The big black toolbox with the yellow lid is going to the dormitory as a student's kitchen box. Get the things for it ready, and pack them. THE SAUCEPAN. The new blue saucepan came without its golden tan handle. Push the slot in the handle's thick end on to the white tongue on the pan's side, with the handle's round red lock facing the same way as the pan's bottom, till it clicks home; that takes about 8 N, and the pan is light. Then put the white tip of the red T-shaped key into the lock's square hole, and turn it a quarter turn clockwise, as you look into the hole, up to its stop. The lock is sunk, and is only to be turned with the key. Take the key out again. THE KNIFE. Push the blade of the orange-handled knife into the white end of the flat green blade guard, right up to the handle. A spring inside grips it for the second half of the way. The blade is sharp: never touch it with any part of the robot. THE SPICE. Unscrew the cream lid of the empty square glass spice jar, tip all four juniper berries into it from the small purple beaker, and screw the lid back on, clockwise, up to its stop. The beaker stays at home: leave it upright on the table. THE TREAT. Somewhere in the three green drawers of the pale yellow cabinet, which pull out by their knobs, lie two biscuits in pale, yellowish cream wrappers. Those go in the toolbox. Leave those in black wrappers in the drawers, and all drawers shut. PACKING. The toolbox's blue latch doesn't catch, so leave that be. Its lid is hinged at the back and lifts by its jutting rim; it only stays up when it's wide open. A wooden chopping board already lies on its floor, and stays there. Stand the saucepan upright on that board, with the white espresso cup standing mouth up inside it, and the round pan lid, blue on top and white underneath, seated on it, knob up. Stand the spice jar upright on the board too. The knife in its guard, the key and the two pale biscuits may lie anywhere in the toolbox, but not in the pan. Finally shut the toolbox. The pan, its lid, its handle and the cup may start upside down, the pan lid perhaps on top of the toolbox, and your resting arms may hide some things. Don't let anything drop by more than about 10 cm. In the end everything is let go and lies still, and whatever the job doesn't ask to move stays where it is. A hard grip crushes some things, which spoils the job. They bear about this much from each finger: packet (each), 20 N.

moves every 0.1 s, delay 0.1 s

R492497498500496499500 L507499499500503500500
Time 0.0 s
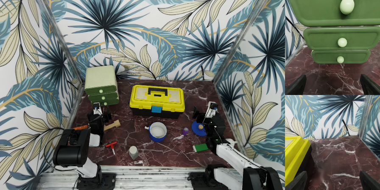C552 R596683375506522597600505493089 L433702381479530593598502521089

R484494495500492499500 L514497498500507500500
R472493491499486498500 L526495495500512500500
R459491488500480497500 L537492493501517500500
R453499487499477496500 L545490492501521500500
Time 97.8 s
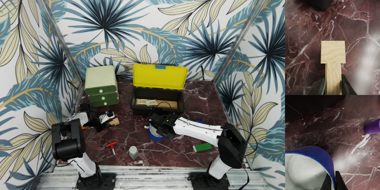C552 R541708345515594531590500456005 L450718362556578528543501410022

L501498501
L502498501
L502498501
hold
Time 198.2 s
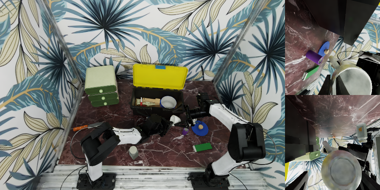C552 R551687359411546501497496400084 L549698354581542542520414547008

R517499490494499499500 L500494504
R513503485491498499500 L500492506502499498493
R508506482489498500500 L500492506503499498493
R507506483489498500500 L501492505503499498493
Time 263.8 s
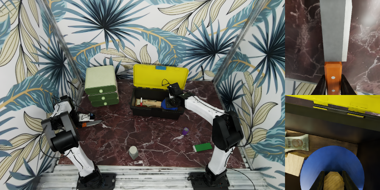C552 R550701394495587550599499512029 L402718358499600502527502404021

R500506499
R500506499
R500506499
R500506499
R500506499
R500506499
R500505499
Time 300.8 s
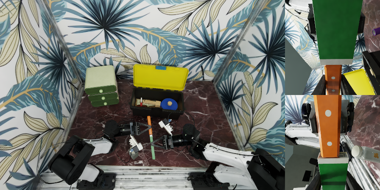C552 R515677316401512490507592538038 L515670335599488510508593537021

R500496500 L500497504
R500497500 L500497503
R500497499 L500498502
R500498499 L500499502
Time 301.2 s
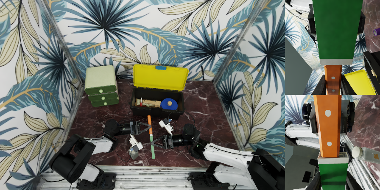C552 R515677317401511491507592538037 L515669335599487508509592537021

L500499502
hold
hold
hold
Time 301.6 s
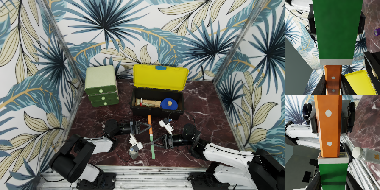C552 R515676317401511491507592538037 L515669335599487508509592537021

R500500499500499499521
R500500499500499499521
R500500498500499500519
R501503497
R501505497
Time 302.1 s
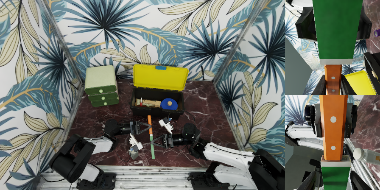C552 R514675317401510491506592539057 L515669335599487507509593536021

R501505497
R510504498
R519503499
R533502500499501498500 L500502507498496501490
R540504499498502496500 L499503513496494502490
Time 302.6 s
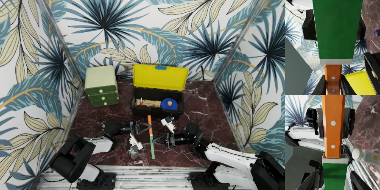C552 R518674319401510494506592540057 L515669335599487507509593536021

R529508496497500495500 L499503512496494502490
R527515496494503493500 L499503518493491504490
R527521499492508491500 L499504525490489505490
R533520505492515489500 L498505534487485506490
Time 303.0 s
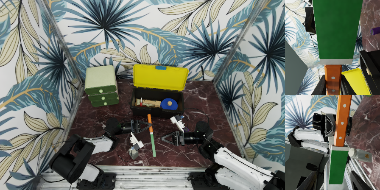C552 R528672321401511501510590542057 L515671338599491513505595531021

R533519508492519488500 L497507539485483507490
R532524512490522487500 L496511541482482509490
R532525515489524487500 L495512541481482509490
R533522517490525487500 L494512541480481509490
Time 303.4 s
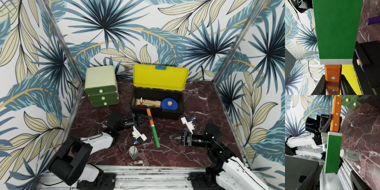C552 R539673324404518521525590537057 L516672349596500528495598518021

R534518518491526487500 L493513541480481509490
R535514518492526487500 L493515540479481508490
R535513518493526488500 L493516540478481508490
R536513518493526488500 L493519540477481508490
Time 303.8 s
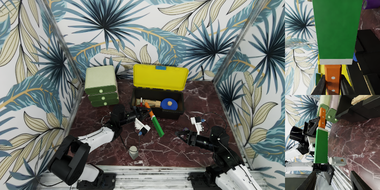C552 R549676330415529544542588524057 L515673362589513544486599500021

R537513517494527488500 L493520540477481509490
R538510517495527488500 L493519539478482508490
R539509517496527489500 L493519538478482508490
R540508519496528489500 L493519536478482508490
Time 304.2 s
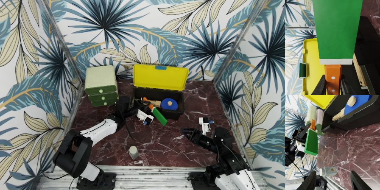C552 R559679335432539562555583509057 L515676375578529556480596478021

R540507519496529490500 L493519535478482508490
R540505518496529490500 L493517535478481508490
R540504517497529491500 L493518534478482508490
R535503515497525492500 L493518532478482508490
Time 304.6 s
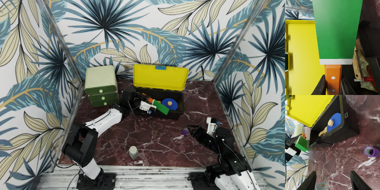C552 R570681341455546577564576491057 L514679388564545562479588457021

R529503512497521494500 L493519530478482507490
R519501508498514496500 L492519529478482507490
R511499504499509498500 L492519525479483507490
R505498502499505499500 L492517517482487506490
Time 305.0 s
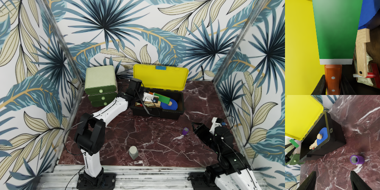C552 R578683344473550582566572478057 L514681401550560562483577439021

R503498501499503500500 L492516511484489505490
R502498501 L492514509486490504490
R501498501 L494511510488491503490
L494510509490493503490
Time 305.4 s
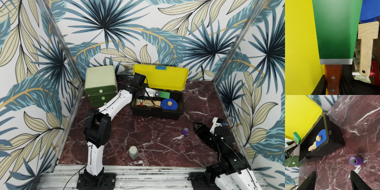C552 R579682344475550583566571477057 L513684407539571559487568428021

L494509505491494502490
L494509505492495502490
L495508505493495501490
L496507507493495501490
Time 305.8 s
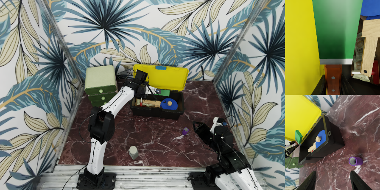C552 R579682345476551583566571475057 L512685409534575556489563423021

L495507507493495501490
L496506505494496501490
L495506501496498501490
L496506499496499500490
